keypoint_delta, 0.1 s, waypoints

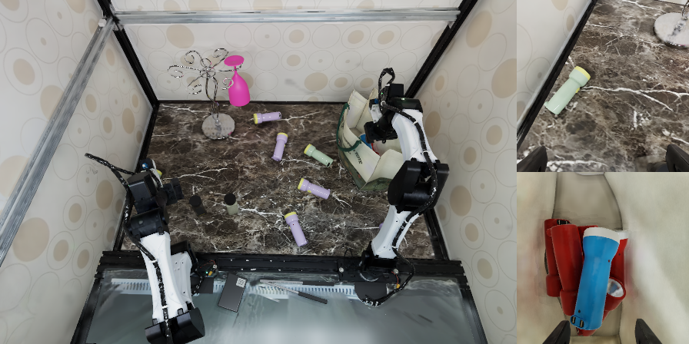R 410 823 604, 9 95 28, 99 -13 10, 52. L -322 784 392, -21 65 73, 96 0 28, 91. Camera 985, -1 87 49, 100 2 0

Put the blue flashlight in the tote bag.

R491426473486485537495487539 L500501499504499502495499500
